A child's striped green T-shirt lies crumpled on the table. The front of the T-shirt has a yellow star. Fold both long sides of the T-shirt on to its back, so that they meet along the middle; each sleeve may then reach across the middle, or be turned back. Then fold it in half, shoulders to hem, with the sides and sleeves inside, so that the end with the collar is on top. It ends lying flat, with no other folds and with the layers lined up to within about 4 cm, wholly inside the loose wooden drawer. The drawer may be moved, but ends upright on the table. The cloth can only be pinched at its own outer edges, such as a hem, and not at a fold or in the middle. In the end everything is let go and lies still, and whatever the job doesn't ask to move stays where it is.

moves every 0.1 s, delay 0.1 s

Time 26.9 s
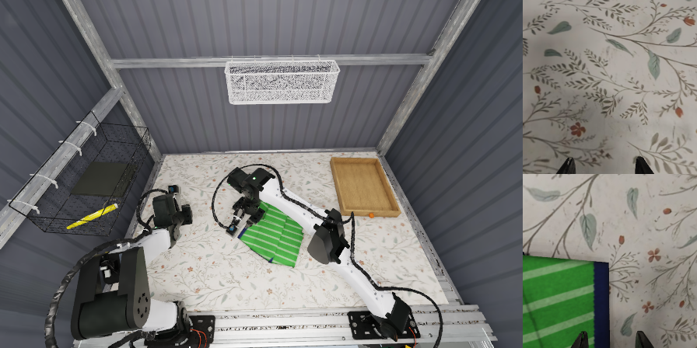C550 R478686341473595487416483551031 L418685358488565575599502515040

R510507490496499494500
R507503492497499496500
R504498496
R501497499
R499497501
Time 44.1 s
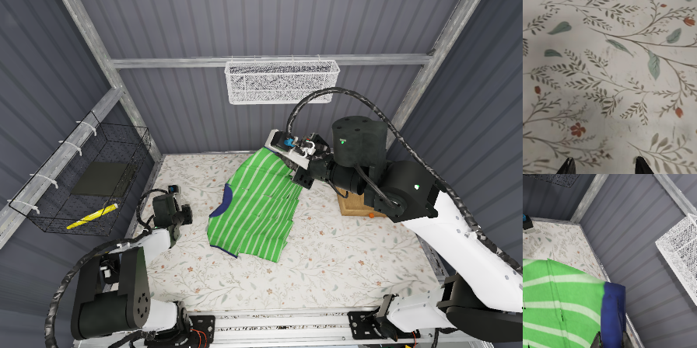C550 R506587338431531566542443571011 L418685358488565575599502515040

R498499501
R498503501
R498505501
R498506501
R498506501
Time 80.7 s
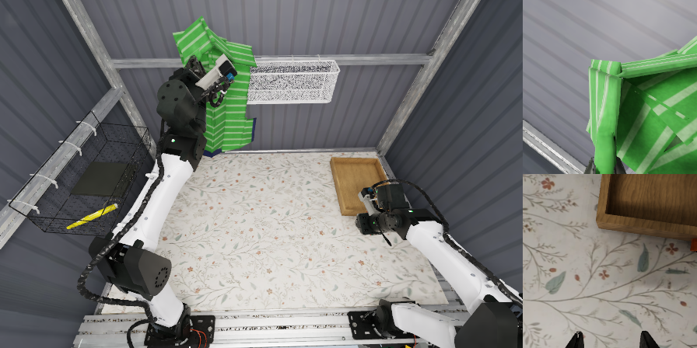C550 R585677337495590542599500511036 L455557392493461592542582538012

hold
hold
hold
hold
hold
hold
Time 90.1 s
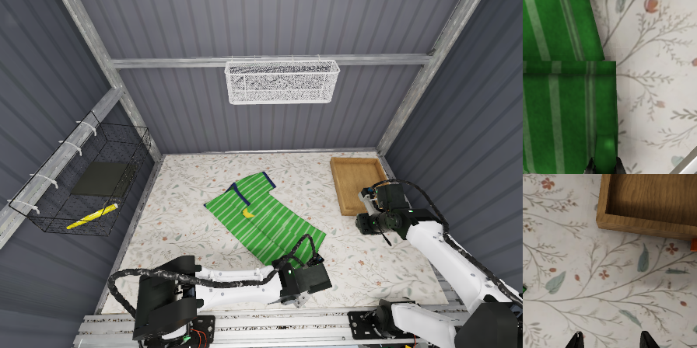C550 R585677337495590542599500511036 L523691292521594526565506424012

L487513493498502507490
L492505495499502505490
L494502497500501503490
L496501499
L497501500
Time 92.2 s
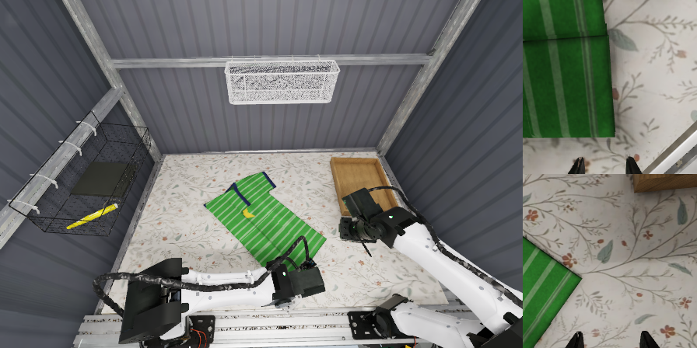C550 R567672327503593537599502487037 L514687289514596524564509423028

R491497498501518499500 L474477520504490498500
R491499498502518499500 L471482519504490499500
R490502497502519499500 L469481520504490499500
R484506496501519499500 L464476524504488498500
R489503498502516499500 L473478519504490497500
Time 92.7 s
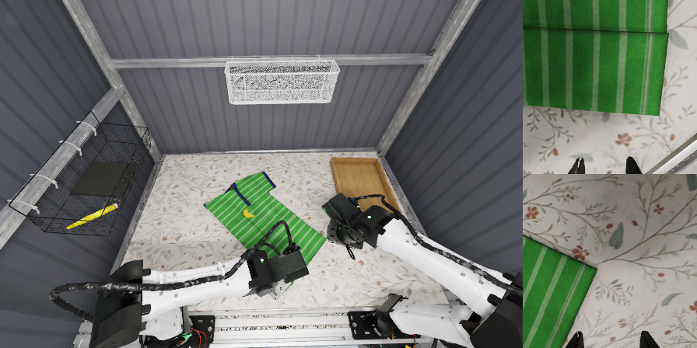C550 R560675324509594534595502468037 L504679296514595529573510432028

R490506499502516499500 L472481519505491497500
R489509499502517499500 L469484519505491498500
R484514499502518498500 L462482524505489498500
R488509501502514498500 L472483519505491498500
R487510503504515499500 L472486520505492498505
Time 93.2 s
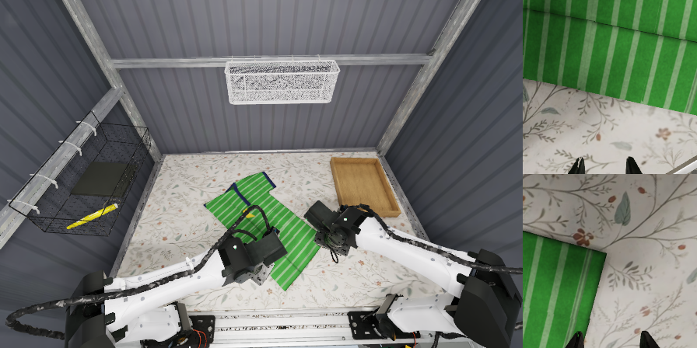C550 R554682321515595528588499453037 L492672304513593534582509443028

R486512504504516500500 L469489521505491499505
R481519503503517499500 L462488525505489498500
R486514503503514499500 L472488519505492498500
R492504504504510499500 L473490518505493497500
R498495505505506500500 L471494520505492497500
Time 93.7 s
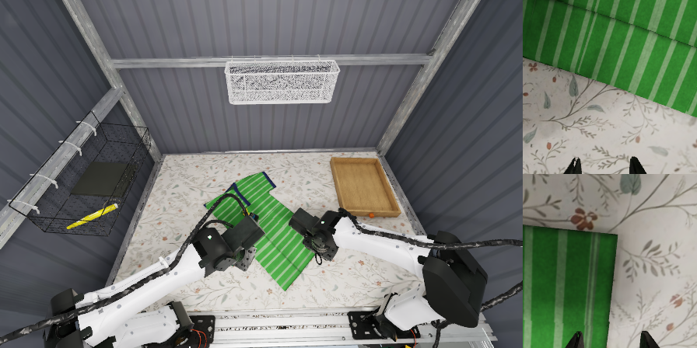C550 R548690320520595524580498440037 L480668311510591539589510455033

R500493505505503499500 L464495525505490497500
R501494504504502498500 L477493520505494496500
R502494503503501498500 L481493521506495495500
R502494503503500498500 L479495524507494494500
R502496502 L471496529508491494500
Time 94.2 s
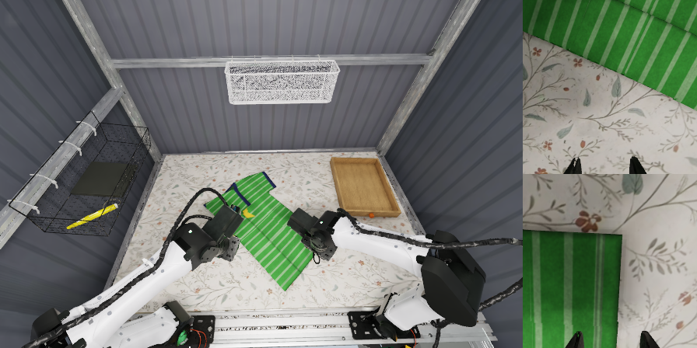C550 R547689321520595526577501436037 L467669318505591542594511466033

R502497501 L481494524508494494500
R502498500 L484494525508495494500
R501498500 L481496528509495494500
L472498533509492494500
L482497527508495495500
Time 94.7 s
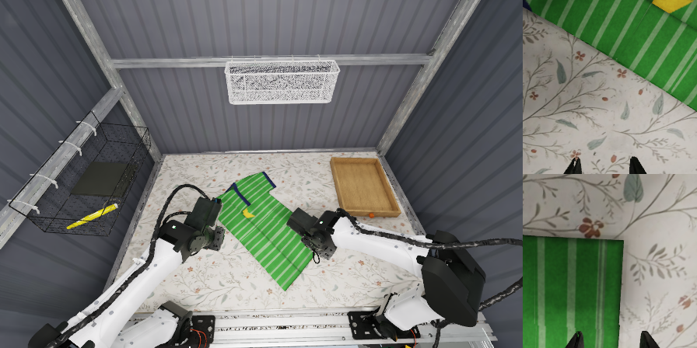C550 R547688322521594528577501436037 L454671325501589545598509480033

L484497529509496495505
L482500532509495495505
L472503536509492495500
L481500531509495496500
L483498532510496496500
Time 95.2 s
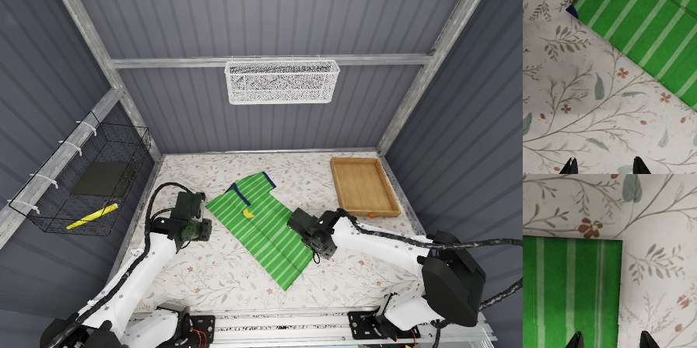C550 R547688322521594527577501436037 L443674333498588547600506492037

L480499535511495496500
L473501537511493496500
L479499532510494497500
L484496530510496497500
L487494528510497497500
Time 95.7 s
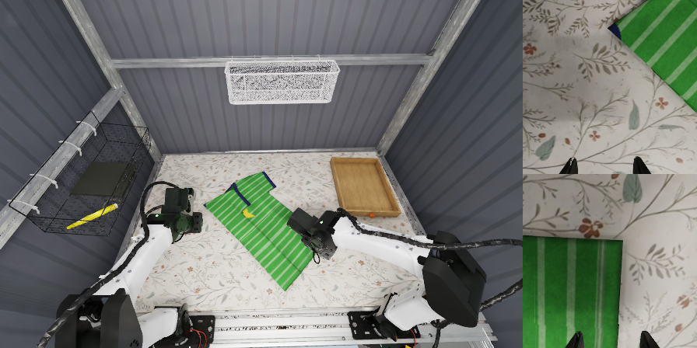C550 R547688322521594528577501436037 L434679341496587549600504502037

L485494528510496498500
L486492526510497498500
L489490525510498499500
L490489524510498499500
L492488523510498499500
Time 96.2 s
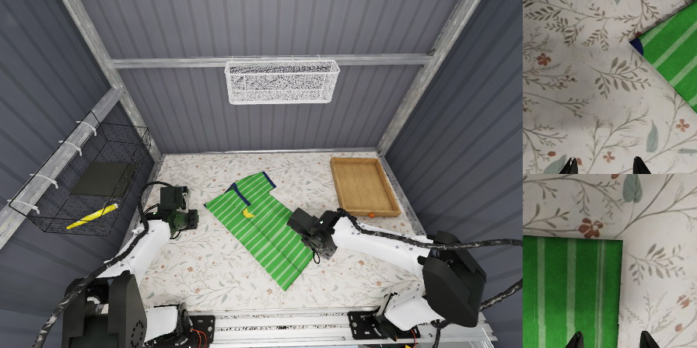C550 R547688322521594528577501436037 L429682345494586550600502507037

L492487522510498499500
L491487522510498499500
L491487522509498499500
L493487521509498499500
L495485519509499499500
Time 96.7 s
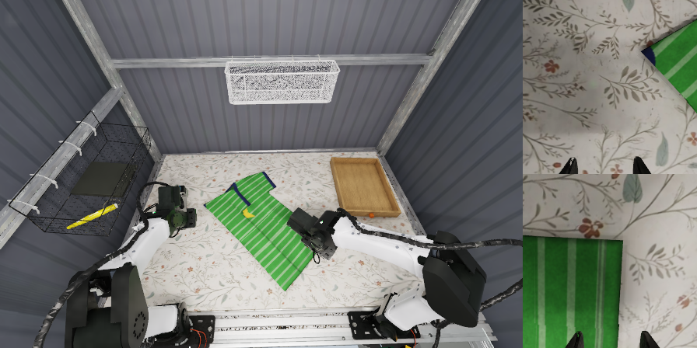C550 R547688322521594528577501436037 L426683347494586551600502510037

L497482519510500499500
L497482518509500499500
L497482518509500500500
L497482517509500500500
L497484516508500500500
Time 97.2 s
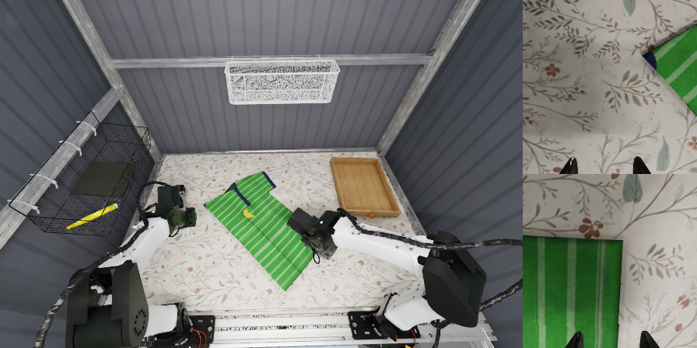C550 R547688322521594528577501436037 L426683348494585553599501510037

L498489511506500500500
L499493506503500500500
L500497502
hold
hold
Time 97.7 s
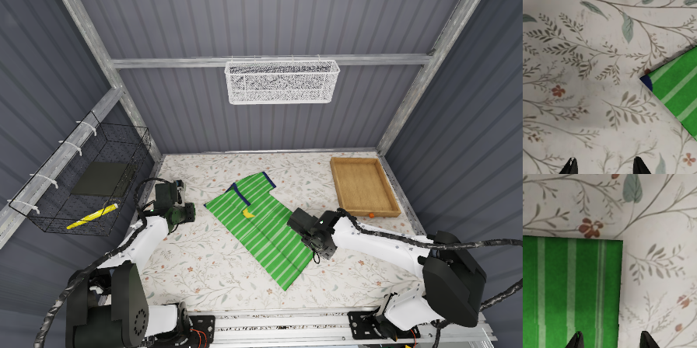C550 R547688322521594528577501436037 L425679352494582558599500510037

hold
R501509500500502500500
R502515501500504500500
R504520501499505500500
R505522500499505499500
R506524499498504498500
R506523499498504498500
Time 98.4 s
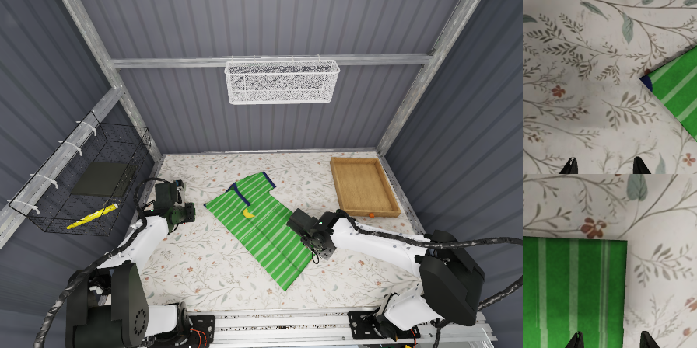C550 R546690322520594528576503436037 L425679352494581558599500510037

R507522499498503498500
R507521499498503498500
R507521499498503498500
R507521499498503498500
R507519498498503498500
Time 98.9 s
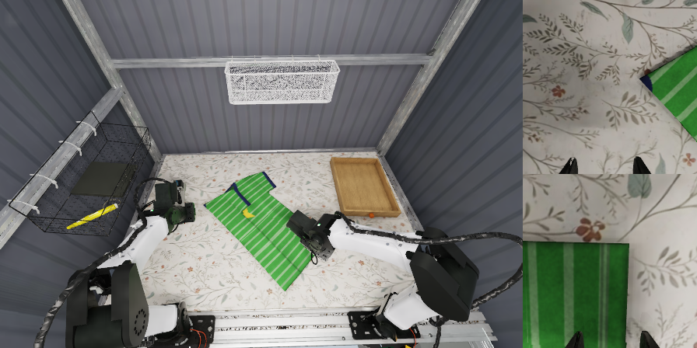C550 R547694323521594528576503435037 L425679352494581558599500510037

R506516498498502498500
R506514497498502498500
R507513497498502498500
R507513496497502498500
R508513496497502497500
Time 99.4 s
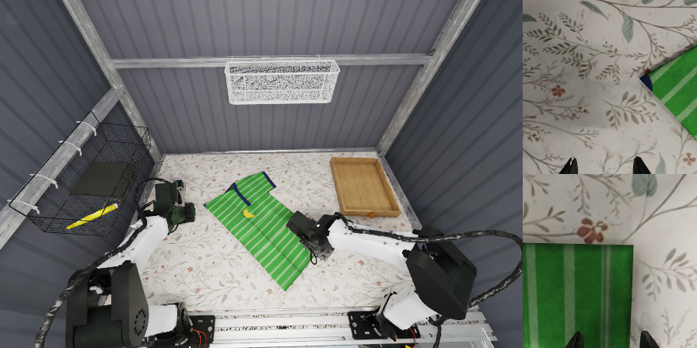C550 R547696324520594528575504434037 L425679352494582557599500510037

R506510496498502498500
R503506497
R501502499
hold
hold
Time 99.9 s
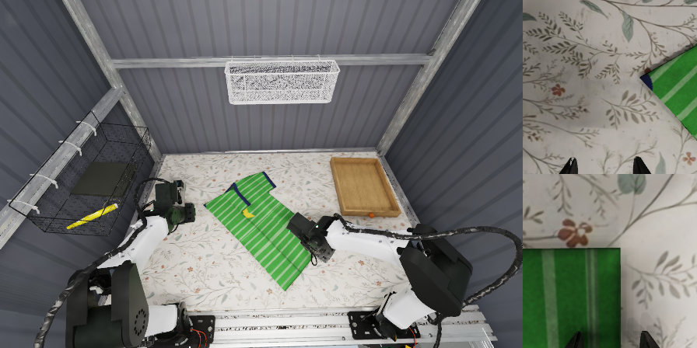C550 R548698323523594526574501433037 L425679352494582557599500510037

R501501499500500500463
R501501499500500500463
R502502498498500499484
R501501499499500499489
R501501498499500499489
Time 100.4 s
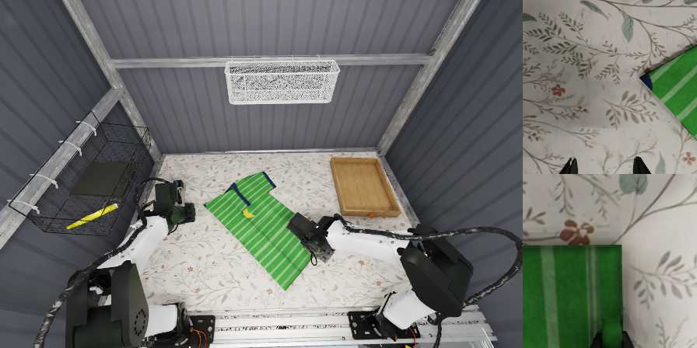C550 R548698323522594527574502433011 L425679352494582557599500510037

R501501498499499499489
R501501498
R501501498
R502501498
R502501498
R502501498
R502501498
R502501498
R501501498
R502484498504495495490
R503468499509491490490
R503454503512486487490
R503443509515483485490
R504440517515480484490
